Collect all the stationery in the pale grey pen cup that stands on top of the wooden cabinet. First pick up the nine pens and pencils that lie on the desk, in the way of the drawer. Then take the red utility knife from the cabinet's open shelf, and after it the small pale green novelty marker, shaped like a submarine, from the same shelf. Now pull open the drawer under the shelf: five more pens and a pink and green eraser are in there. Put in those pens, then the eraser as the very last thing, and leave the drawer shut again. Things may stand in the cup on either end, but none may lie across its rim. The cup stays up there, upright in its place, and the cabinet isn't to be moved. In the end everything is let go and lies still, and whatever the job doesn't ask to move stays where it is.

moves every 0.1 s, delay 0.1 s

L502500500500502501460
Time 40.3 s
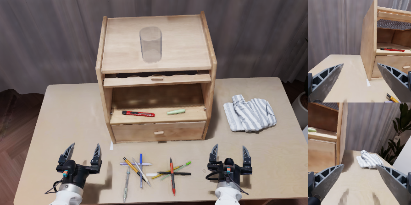C554 R564715354519518596597480484086e548692214 L432706352508514599599491493086e441690210

L505501500500503503460
L509502499500507506460
L515503499501511507468
L518504498501513509480
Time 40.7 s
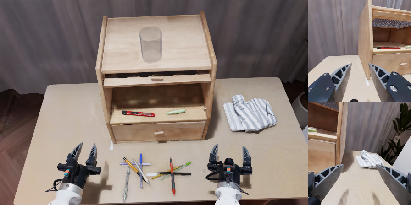C554 R564715354519518596597480484086e548692214 L435706352515514598599497485035e438689210

L520505498500514511493
L521504499500515511500
L521504499501515511500
L521504499501515511500
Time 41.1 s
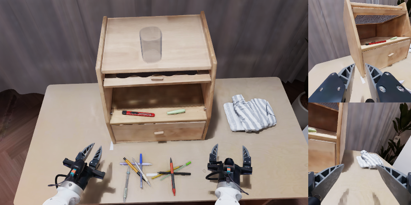C554 R564715354519518596597480484086e548692214 L443707351532517593593513466022e429688212

L521504499500516511500
L521503499501516511500
L520503499501515511500
L521504499501515511500
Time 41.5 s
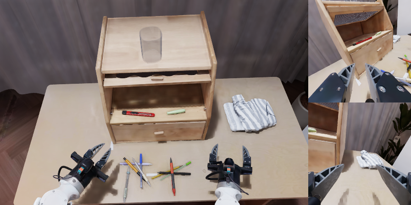C554 R564715354519518596597480484086e548692214 L452709351549523584580527446022e419686217

L521503499501515511500
L521504498501515511500
L520504499501516511500
L520503499501516511500
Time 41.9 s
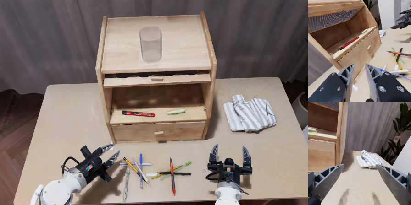C554 R564715354519518596597480484086e548692214 L460711350562532572560539431022e411685225

L520503499501515512500
L521503498501515511500
L521503499501515511500
L520503499501515511500
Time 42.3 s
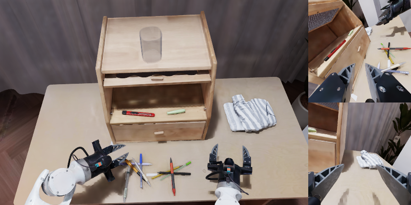C554 R564715354519518596597480484086e548692214 L469712349571544556533549419022e404683237

L520503499501516511500
L520504499501516512500
L520503499501515512500
L520503499501515511500
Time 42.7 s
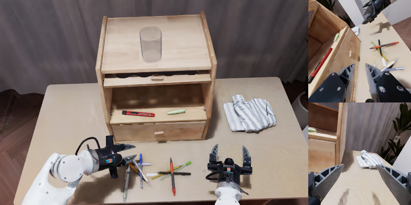C554 R564715354519518596597480484086e548692214 L477714348573554542509553416022e401683248

L520503499501515511500
L520502499501515511500
L521501499501516511500
L520500500501516511500
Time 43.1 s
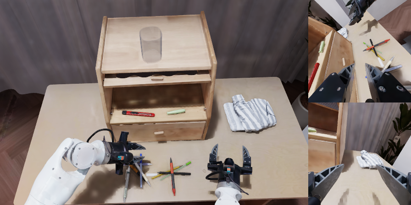C554 R564715354519518596597480484086e548692214 L486716347570568524478552418022e404682263

L520499500501515511500
L520499499501515511500
L521499499501516511500
L520499500501515511500e511484539
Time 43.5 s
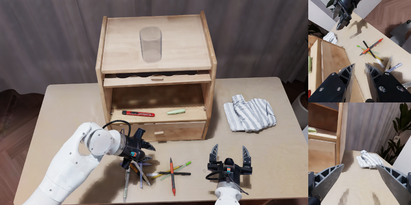C554 R564715354519518596597480484086e548692214 L493716347563577511455548424022e408681276

L520500500501515511500e510479540
L518501499501515512500
L520500498501516512500
L519500499501516512500
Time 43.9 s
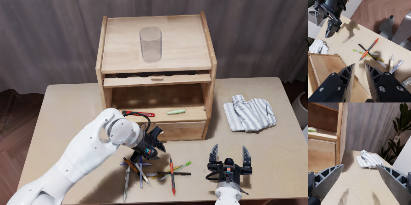C554 R564715354519518596597480484086e548692214 L502716346549587498430538439022e416674293

L518500500501515511500e521474534
L514504500501515511500e518471532
L510508502502515513500
L508514500501515513500
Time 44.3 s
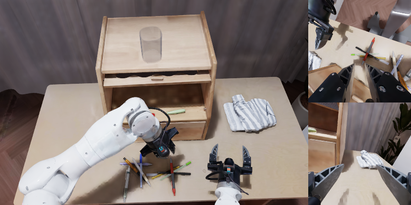C554 R564715354519518596597480484086e548692214 L508717346532594490413525457022e425666304

L505516501501515512500e523481519
L501517501501514511500e519479517
L499515502501511509500
L500513501500509507500
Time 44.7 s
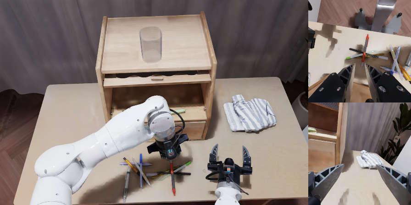C554 R564715354519518596597480484086e548692214 L510723346517598486404513474022e433660311

L499508501500505505500e508486508
L499506501500504504500e505482509
L498506503501505505500
L500507501501506504500
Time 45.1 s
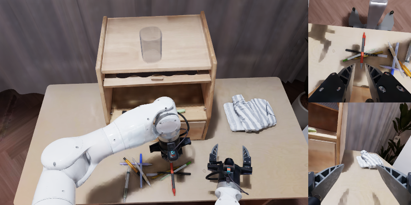C554 R564715354519518596597480484086e548692214 L510726346509598485402507483022e438656314

L500507500501505504500
L499507500500504504500e509483507
L500506500500504504500e510478508
L496502504502503504500
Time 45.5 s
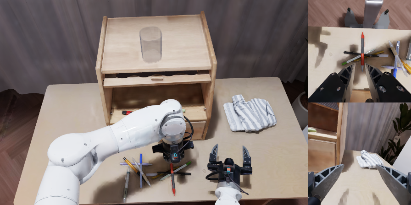C554 R564715354519518596597480484086e548692214 L511729346502599485400501490022e442652315

L498501501
hold
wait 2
L500506501
L500511501
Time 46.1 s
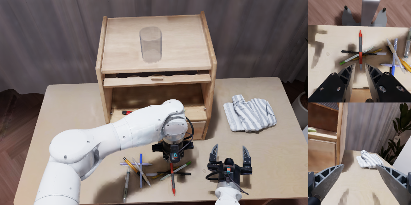C554 R564715354519518596597480484086e548692214 L510730346501599486400500492022e443650316

L500515500499499500500
L500515499e505492503
L499514500e505489504
L496508504
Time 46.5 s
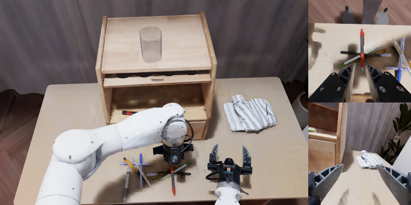C554 R564715354519518596597480484086e548692214 L510736346502599485400500491022e445650316

L499507501
L501507499
L500509499e504495501
L499507499e504492502
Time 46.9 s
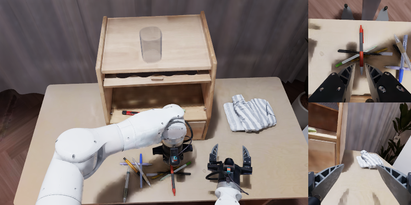C554 R564715354519518596597480484086e548692214 L510738347502599485400500491022e446649317

L498504502
L499505501
L500504499500500500478
L500502499499500500478
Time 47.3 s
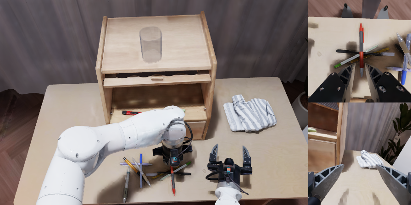C554 R564715354519518596597480484086e548692214 L510740347501599485400500491016e447647317

L500501499499500500490
L500501499500500500493
L500501499500500500493
L500501499500499500493
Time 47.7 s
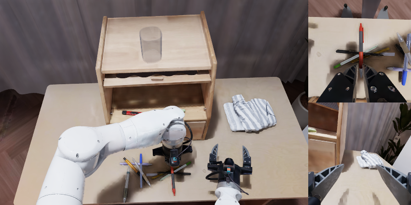C554 R564715354519518596597480484086e548692214 L510740347501599485400500491008e447647317

hold
hold
hold
hold
hold
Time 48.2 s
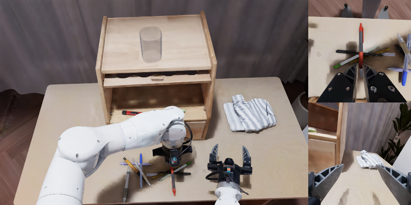C554 R564715354519518596597480484086e548692214 L510740347501599485400500490008e447647317

hold
hold
hold
R498501499499498499460 L500496500
R496501499498496499460 L500492500
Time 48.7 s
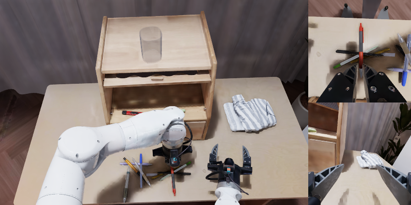C554 R564715354519518596597480485079e549692214 L510740346502599485400500490008e446647317

R491502497495493498460 L497481501501501500493
R488502496494490496467 L495471503503501500493
R487502495493489496480 L491466503505501499493
R487503495493489496493 L488465502506502499493e476468502
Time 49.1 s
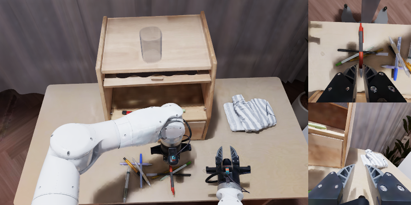C554 R560717353509525596597475497024e553691212 L508733346502599487400500491008e442643318

R489501496494490496500 L487468501506502499493e479468501
R490502496494490496500 L486468503508503499493
R489501496495490496500 L483468502508503499493
R489501496495490496500 L483466502509503499493
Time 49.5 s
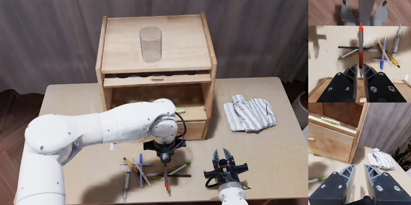C554 R554718351495535594594470516021e561689212 L501719347503600497400503493008e431631317

R493501497496493498500 L490476502507502500493
R493500498496494498500 L492475503506502500493e488477495
R491502497495492497500 L489469505508502499493e484473493
R489500497495490496500 L486463509510502499493
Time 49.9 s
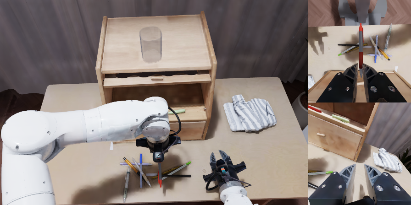C554 R550720349486542590591469529021e567689213 L497708348504600507400504496008e424624315

R492500498496493497500 L491476505506502500493
R492499499496493497500 L493475506506502500493
R489501497495491497500 L492468508508502499493
R488500497495490497500 L491461511510503499493
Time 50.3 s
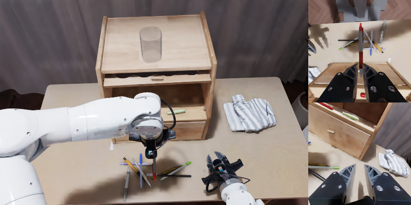C554 R547720348478549584585467541021e573688215 L493697350505598517400505499008e418617311

R492500498497493498500 L494474507507502500493e492479491
R492500499497493498500 L495474507506502499493e493479490
R489502497495491497500 L492468508508502499493
R488501497494490496500 L491463510509502499493
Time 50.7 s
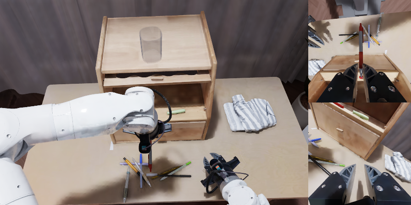C554 R543722346470556578578468553021e579687219 L489685353507596526400507502008e413610307

R492499498496493497500 L494473507507502500493
R492498499497493498500 L494473508507502500493
R489500496495492498500 L492468508508502500493
R488499496494491497500 L491462510509502499493
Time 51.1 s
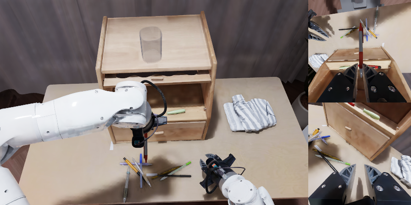C554 R539722345465562570571469564021e585686224 L486674356508593535400507505008e409606302

R491498498497493497500 L495473507507502499493e493485488
R492497499497492497500 L496473509507502499493e495485489
R489499496494491497500 L495468511508502500493
R490497497495490497500 L495463513509502499493
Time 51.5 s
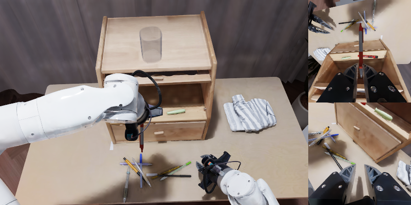C554 R535722343460568562563471572021e590685230 L485664359510590543401508508008e406601298

R493498498497493498500 L498474509507501500493
R494500498496494497500 L500474511507501500493
R491500496494492497500 L502469515508502499493
R490498497494490496500 L502463518510502499493
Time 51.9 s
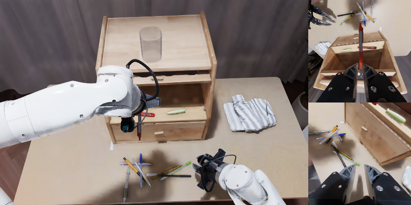C554 R532721341456573552553475581021e594684237 L484653363512585551401507511008e405599296

R494499499496493497500 L501474512507501499493
R496502500497493498500 L503474512506502499493
R495505497495492497500 L504469516508502499493
R495505498494491496500 L505463518509502499493
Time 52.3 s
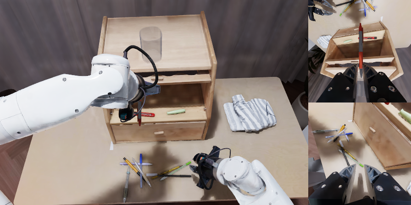C554 R529722340453578542542479588021e598682246 L484642369514579559401507514008e405597295

R497503500496493497500 L504474512506502499493
R499506501496494497500 L504474513507501499493
R498510499495492497500e500499517 L505469516508502499493
R499511501495490497500e499499520 L506464517509502499493
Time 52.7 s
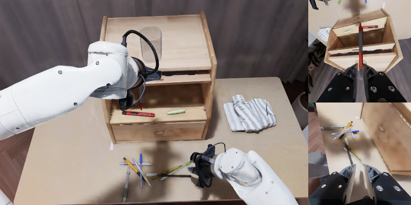C554 R527724339453583530531484594021e600680254 L486632375517573567402507517008e406595294

R499507501496494498500 L503474512507501499493
R500508502496494497500 L504475512506502500493
R499511500495491497500 L505469515508502500493
R500512501494491496500 L505463517509502499493
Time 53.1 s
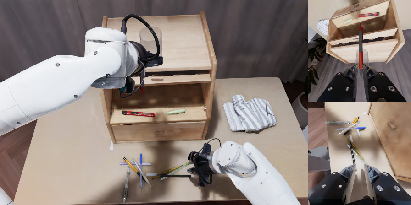C554 R526729339453587517517490598021e599679261 L488619382519564574402505520008e408593295

R501508501496494497500 L504474511506502499493
R499506502497495498500 L503475514507501499493e504502505
R498508500496494498500 L505471519509502499493e506503507
R498509500495493498500 L506470521508502498493
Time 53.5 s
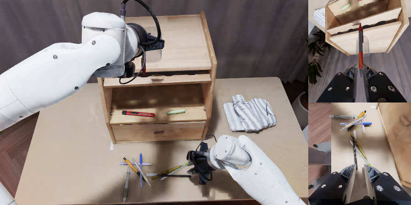C554 R526732339455589509509495599021e599678267 L489610387521557579403504523008e410593296

R499506501497495498500 L503481513505501499493
R500503502499497499500e503492510 L504484517506501499493
R499503500499497499500e505491510 L506481525508502499493
R503504501498498498500 L505480528508502499493
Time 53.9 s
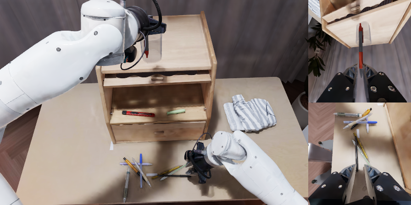C554 R525734339456590502502499600021e598677271 L491601395524548584403503526008e412593298

R501502501 L502487518505501500493
L502491515504501500493
L503491517504501500493
Re505493503 L502493517503501499493
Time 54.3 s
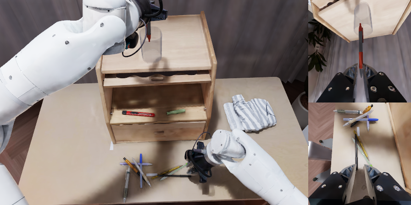C554 R526734339458591501501500600021e599675273 L492596404526541587404501528008e416594301

Re505492504 L501495514503501499493e505506507
R503501501 L501496511503500500493e504506506
L503496507
L503495506502501500493
